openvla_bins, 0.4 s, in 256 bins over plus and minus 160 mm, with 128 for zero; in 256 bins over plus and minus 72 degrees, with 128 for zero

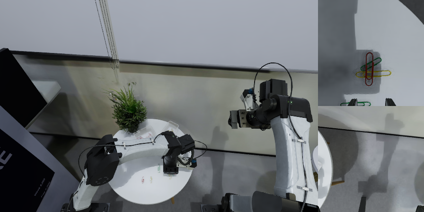R 340 67 629, 1 26 97, 100 1 -1, 92. L 57 307 739, 5 70 71, -5 71 -70, 28. Camera 806, 1 -70 -72

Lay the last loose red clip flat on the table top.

128 128 128 128 128 128 255 125 142 148 128 132 131 79
